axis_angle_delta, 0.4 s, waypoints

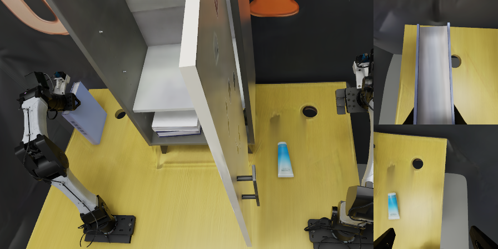R 280 -441 304, 45 1 -89, 2 -100 0, 95. L 427 557 218, 54 -2 -84, -2 -100 1, 32. Camera -266 -185 1102, 52 24 -82, 8 -97 -23

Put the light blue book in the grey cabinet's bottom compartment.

right position: 0.0 0.0 0.0
left position: -1.3 -0.5 2.1; rotation: 0.96 -0.25 0.09 0.2; gripper: 0.0
